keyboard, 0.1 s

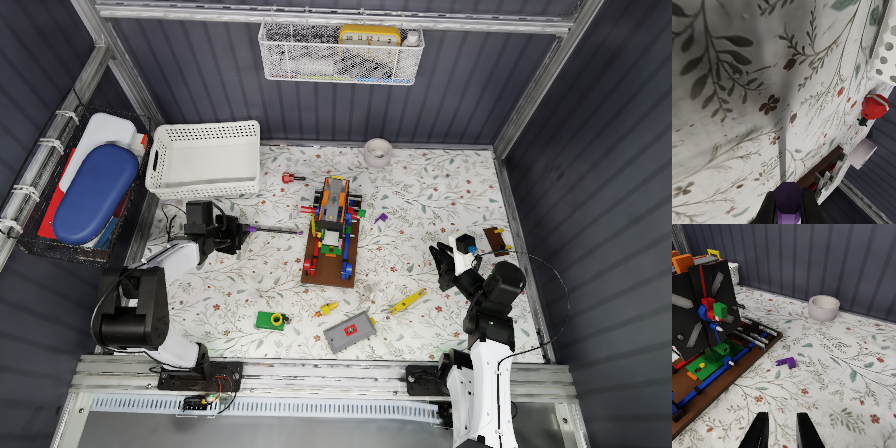R 254 780 366, -46 25 85, 88 1 47, 19. L -244 923 490, 41 71 57, 7 -65 75, 15. Camera 981, 1 88 48, 100 -2 0

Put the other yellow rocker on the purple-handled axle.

R> x1 L> d3 w1 x15
